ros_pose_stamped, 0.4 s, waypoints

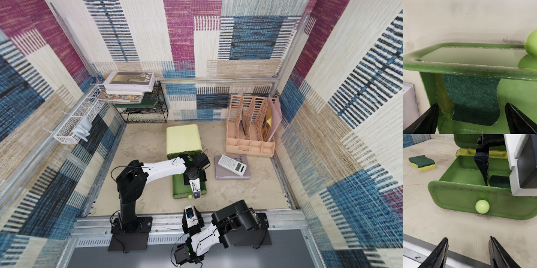R 51 5 52, 90 27 -34, 29 -96 1, 46. L 207 -35 53, 3 -15 -99, -13 98 -15, 82. Camera -123 -54 893, 63 -2 -77, -3 -100 0
right_pose: {position: {x: 0.0506, y: 0.0047, z: 0.0517}, orientation: {x: -0.810, y: -0.125, z: -0.568, w: 0.081}}
right_gripper: {position: 0.0459}
left_pose: {position: {x: 0.2066, y: -0.0348, z: 0.0534}, orientation: {x: -0.064, y: 0.995, z: -0.076, w: 0.009}}
left_gripper: {position: 0.0819}

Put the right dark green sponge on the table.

right_pose: {position: {x: 0.0507, y: 0.0045, z: 0.0518}, orientation: {x: -0.809, y: -0.126, z: -0.568, w: 0.081}}
right_gripper: {position: 0.0457}
left_pose: {position: {x: 0.2037, y: -0.0268, z: 0.0304}, orientation: {x: -0.069, y: 0.996, z: -0.051, w: 0.004}}
left_gripper: {position: 0.0823}
